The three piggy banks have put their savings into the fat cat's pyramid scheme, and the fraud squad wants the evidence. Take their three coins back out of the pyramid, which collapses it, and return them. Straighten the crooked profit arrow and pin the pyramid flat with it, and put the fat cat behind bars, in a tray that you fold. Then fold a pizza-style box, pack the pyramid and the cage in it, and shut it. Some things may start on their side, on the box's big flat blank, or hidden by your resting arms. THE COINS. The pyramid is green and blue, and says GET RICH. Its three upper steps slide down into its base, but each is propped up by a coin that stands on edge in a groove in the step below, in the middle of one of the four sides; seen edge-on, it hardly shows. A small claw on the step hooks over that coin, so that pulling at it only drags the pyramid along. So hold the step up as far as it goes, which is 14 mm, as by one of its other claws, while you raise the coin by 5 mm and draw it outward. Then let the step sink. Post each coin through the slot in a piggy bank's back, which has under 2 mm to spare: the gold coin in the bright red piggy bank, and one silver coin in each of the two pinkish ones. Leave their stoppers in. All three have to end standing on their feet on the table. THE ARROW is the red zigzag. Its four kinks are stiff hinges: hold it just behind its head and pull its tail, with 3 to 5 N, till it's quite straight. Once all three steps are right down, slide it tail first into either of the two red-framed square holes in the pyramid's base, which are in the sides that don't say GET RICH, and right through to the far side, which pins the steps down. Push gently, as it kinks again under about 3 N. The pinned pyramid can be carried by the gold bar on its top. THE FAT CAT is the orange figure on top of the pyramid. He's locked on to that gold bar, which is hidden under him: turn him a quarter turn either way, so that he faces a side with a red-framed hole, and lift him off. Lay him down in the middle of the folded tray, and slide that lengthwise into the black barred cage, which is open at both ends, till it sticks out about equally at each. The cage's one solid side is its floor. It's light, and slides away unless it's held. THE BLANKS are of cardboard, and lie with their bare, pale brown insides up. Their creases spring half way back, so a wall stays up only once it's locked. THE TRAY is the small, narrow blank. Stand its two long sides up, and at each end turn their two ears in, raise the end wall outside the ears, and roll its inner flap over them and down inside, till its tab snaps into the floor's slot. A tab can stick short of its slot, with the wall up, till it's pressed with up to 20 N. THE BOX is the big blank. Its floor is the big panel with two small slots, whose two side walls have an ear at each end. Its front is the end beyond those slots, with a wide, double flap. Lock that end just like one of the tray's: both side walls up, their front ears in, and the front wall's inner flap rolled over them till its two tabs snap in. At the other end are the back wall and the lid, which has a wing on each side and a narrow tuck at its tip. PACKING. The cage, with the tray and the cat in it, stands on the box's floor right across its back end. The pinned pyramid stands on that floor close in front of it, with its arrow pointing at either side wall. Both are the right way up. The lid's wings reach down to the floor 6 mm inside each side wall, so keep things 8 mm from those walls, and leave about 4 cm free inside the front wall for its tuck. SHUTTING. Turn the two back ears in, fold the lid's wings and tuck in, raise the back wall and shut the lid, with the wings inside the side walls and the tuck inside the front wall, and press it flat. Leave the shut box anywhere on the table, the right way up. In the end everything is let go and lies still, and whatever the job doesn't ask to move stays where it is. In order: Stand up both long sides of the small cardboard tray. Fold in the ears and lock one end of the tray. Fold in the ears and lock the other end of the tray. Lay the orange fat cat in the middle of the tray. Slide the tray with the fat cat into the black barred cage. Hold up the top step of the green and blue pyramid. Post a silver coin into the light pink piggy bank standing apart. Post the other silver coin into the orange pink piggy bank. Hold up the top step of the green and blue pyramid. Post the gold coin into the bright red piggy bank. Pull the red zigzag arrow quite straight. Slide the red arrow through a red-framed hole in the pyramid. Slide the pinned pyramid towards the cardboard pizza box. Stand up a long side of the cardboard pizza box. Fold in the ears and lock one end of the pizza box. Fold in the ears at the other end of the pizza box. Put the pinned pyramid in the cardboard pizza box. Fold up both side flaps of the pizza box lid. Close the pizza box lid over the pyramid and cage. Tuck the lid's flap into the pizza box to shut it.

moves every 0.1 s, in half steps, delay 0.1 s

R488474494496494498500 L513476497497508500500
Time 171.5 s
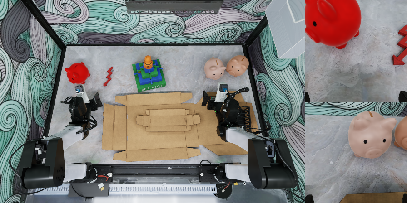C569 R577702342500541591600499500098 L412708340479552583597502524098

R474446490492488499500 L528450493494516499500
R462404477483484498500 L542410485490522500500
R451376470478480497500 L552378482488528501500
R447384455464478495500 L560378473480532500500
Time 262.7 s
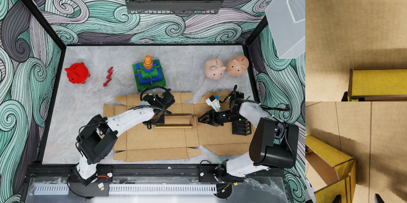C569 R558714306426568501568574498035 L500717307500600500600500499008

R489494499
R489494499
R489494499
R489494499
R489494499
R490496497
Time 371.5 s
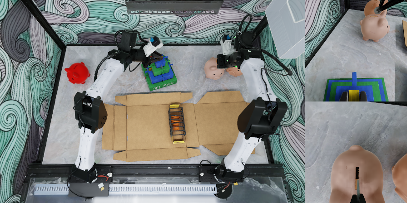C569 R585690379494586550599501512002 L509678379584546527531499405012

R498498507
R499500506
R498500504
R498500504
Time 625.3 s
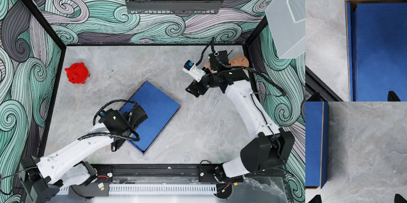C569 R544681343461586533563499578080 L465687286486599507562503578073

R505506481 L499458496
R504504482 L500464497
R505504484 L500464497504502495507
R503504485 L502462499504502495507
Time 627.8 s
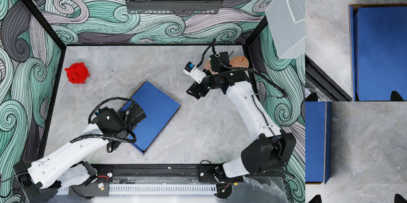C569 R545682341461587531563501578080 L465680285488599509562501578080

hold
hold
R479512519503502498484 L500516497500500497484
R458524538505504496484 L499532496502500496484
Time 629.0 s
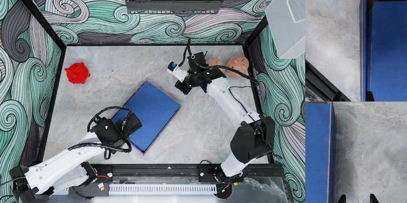C569 R527691348462587531562500578021 L461690280488599509563500578021

R427532552506508501483 L495552481499500496483
R450552537504508499500 L499566488497500500495
R473570521500508497500 L505582496494500502500
R491578512500508497500 L508586504
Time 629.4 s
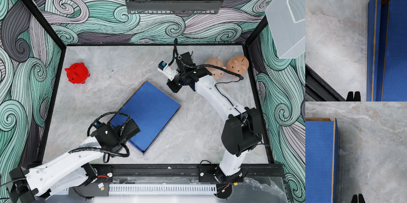C569 R518697352461587531562500578000 L458699278488599508563501578000

R495584509500506497500 L511586507
R492584509 L512580509500500497500
R490578510 L513578510
R480546503506504501500 L517554515502502496500
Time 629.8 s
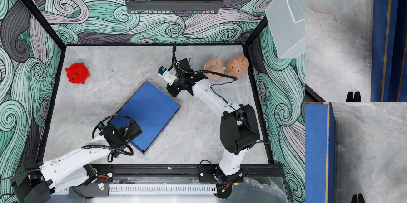C569 R519707350462587530563501578000 L459710278486599507563503578000

R469516493507502502500 L518530519504500495500
R463502485507502502500 L518512519504502495500
R461498480505502504500 L512508516
R466492479504504502500 L509506515
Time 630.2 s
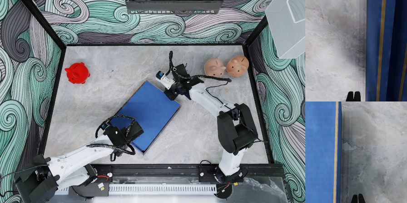C569 R515711346462588529562501579000 L461713280489599509563500578000

R467488480504504502500 L509506515
R460492468 L509506515
R454498457 L509504515498500501500
R458502459 L509506515
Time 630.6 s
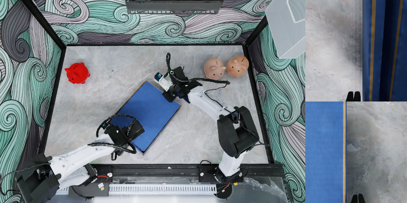C569 R514710345463587533564497577000 L462712280488599508563501578000

R463504465494498505500 L509506515
R468504472492496506500 L512506516
R468506472492496506500 L512506516
R468506472492496506500 L512506516
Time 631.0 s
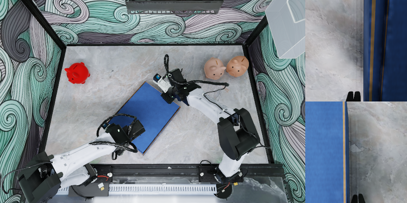C569 R513709344464587535565496576000 L461712280486599507563503578000

R468506472492496506500 L512506516
R478504484492494506500 L506504511
R489504499492494506500 L501504504
R498502507492494506500 L500502500
R502500516494494505500 L496502495
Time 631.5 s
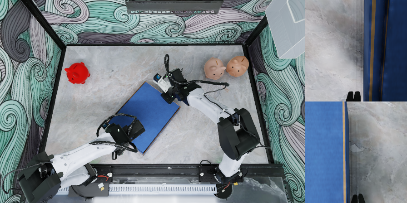C569 R513709344462586533564498577000 L461712280486599507563503578000

R503502520495496504500 L492502493
R504506522 L492504493
R503512520 L490508490
R503514520 L486510485
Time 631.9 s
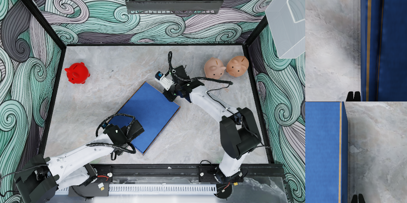C569 R515707345460586532563501577000 L462711280489599509563500578000

R503512523 L485510484
R505510526 L482508484
R507510528 L482508484
R504512525 L482510484
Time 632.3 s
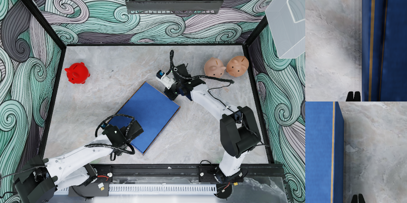C569 R516707347460586531563501578000 L461711280490599510562499578000

R500514520 L483510485
R495514514 L483510485
R494514512 L486510485
R494512512 L486510485
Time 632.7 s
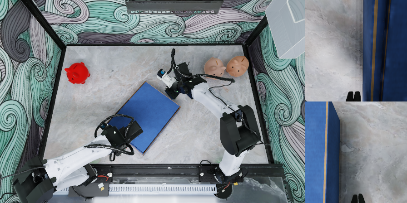C569 R517707348460586531563501578000 L461711280490599510562499578000

R494512512 L485510487
R494512512 L486510485
R494512512 L486510485
R494512512 L486510485
R494512512 L486510485
R496512511 L485510487
R496508508 L487510487
R496502505 L491506492
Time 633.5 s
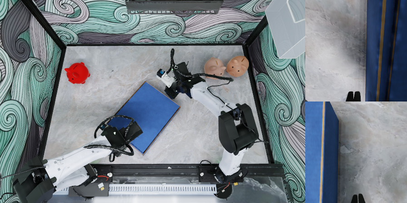C569 R517709349460587530563502578000 L460712279489599509562500578000

R496498505 L494504495
R498498504 L494502495
R498498504 L494502495
R498498504 L494502495
R498498504 L494504495
R498498504 L494504495
R498498504 L494502495
R498498504 L496502495
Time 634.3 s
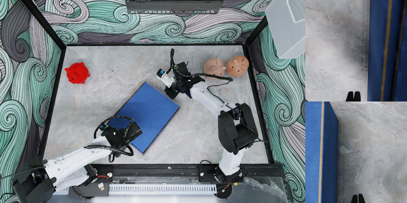C569 R516709349460587530563502578000 L460712279489599509562500578000

R498498504 L496502495
L496502495
L496502495
L496502495
L496502495
L498502497
hold
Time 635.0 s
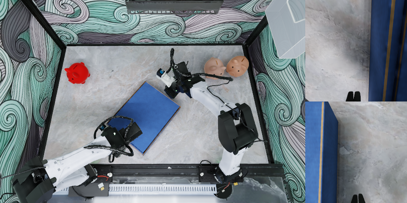C569 R516709350460587530563502578000 L460712278488599508562501578000

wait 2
R505462506504500499500 L503474500500500497500
R506424511508500501500 L505446504502500496500
R516388511507500502500 L502404499
R528364506 L499374496501502494500
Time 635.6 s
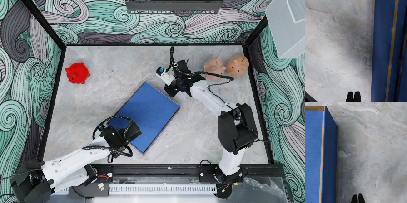C569 R516703352460586532562500578000 L459706278489599509562500578000

R551384488500502500523 L490376490499502498540
R565416467496500498523 L478390482494502505540
R568456447489500496516 L476412478492502509527
R572476439486498495531 L480424480492502509530
